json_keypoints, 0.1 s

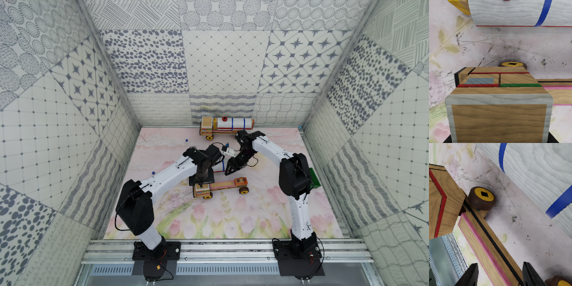R 334 -22 101, -31 59 -75, 55 -53 -64, 42. L 263 113 140, 16 2 -99, 13 -99 0, 63. Camera -112 59 894, 63 -1 -78, -1 -100 0
{"right": {"points": [371.1, -93.2, 190.8, 317.0, -6.1, 121.1, 351.3, -38.9, 81.1]}, "left": {"points": [244.2, 110.3, 258.3, 269.0, 72.0, 139.8, 257.8, 154.3, 139.9]}}

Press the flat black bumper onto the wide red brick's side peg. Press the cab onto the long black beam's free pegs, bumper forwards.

{"right": {"points": [371.2, -93.2, 190.5, 317.2, -5.9, 120.9, 351.6, -38.8, 80.8]}, "left": {"points": [245.2, 110.1, 258.7, 268.7, 90.5, 140.8, 263.1, 132.6, 140.3]}}
